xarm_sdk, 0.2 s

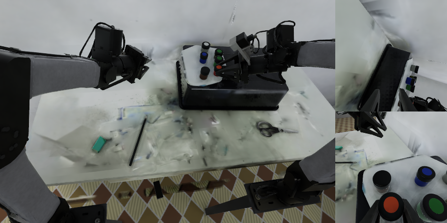R 391 -187 145, 33 84 -42, 93 -36 1, 32. L 449 60 134, 59 -63 -50, 34 -37 87, 30. Camera -27 80 567, 53 -13 -84, -14 -99 6
right.set_servo_cartesian([391.0, -186.8, 144.8, 179.0, -65.0, 69.7])
right.set_gripper_position(292)
left.set_servo_cartesian([449.2, 59.9, 134.1, 120.1, -0.3, 42.9])
left.set_gripper_position(273)

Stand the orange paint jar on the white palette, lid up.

right.set_servo_cartesian([391.0, -181.0, 131.1, 181.1, -66.7, 68.8])
right.set_gripper_position(239)
left.set_servo_cartesian([448.9, 59.9, 134.0, 120.3, -0.3, 42.8])
left.set_gripper_position(282)
